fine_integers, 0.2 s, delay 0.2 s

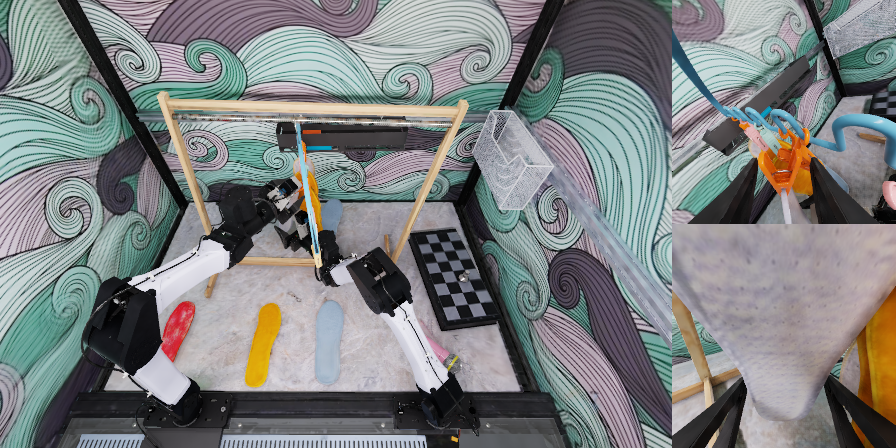R 509 104 155, 66 73 16, 74 -67 2, 76. L 467 48 338, 79 -61 -3, -52 -65 -55, 52. Camera -126 -64 877, 65 1 -76, 1 -100 -1
50913,10380,15478,-15669,-7101,-18519,7564,46728,4765,33764,17980,-12879,21525,5224

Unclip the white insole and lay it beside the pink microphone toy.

50915,10412,15289,-15698,-7106,-18498,6099,46728,4765,33759,17980,-12883,21525,5306
